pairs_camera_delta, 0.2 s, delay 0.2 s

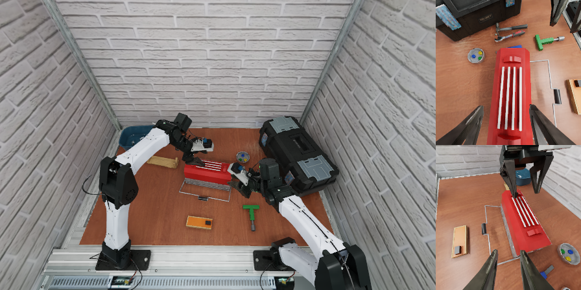R 57 145 785, -75 -3 66, 45 -75 48, 33. L -65 60 864, 64 51 57, -16 82 -55, 59. Camera 886, 1 -64 -77

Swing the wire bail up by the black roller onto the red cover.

R: position x=-59 y=+2 z=+7 rotation rx=-0.4 ry=+0.3 rz=-7.1 grip=-1 | L: position x=-65 y=-20 z=-21 rotation rx=+2.1 ry=-2.7 rz=-4.5 grip=+1
